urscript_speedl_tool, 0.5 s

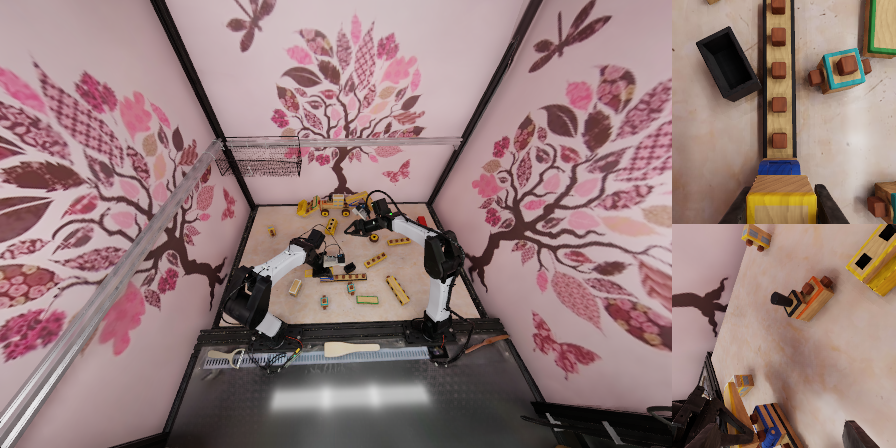R 71 715 546, -86 51 3, 47 78 42, 68. L -24 782 377, 49 87 1, 4 -1 -100, 31. Camera 871, 0 77 64, 100 0 0

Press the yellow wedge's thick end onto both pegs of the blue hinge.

speedl(in_tool([0.000, 0.000, -0.001, 0.00, 0.00, 0.00]), a=5) # right
rq_move(70) # right
speedl(in_tool([-0.001, 0.000, 0.000, 0.01, 0.00, -0.01]), a=5) # left
rq_move(255) # left
